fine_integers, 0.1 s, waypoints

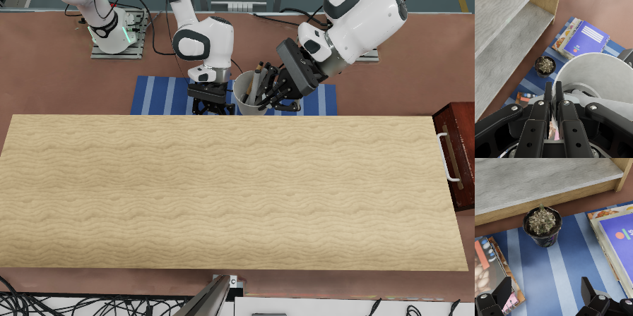R 452 -72 113, 63 -13 -77, -29 -95 -8, 84. L 513 85 383, 23 -68 -69, -87 -47 17, 7. Camera 880 27 1034, -32 -1 -95, -1 100 -1
45197,-7247,11318,28926,-4680,10605,8361,51288,8483,38320,21799,-11965,7842,651

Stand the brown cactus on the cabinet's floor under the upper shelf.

48600,-7945,7810,27016,-2471,14382,8634,55267,3447,38924,23471,-9200,8791,24
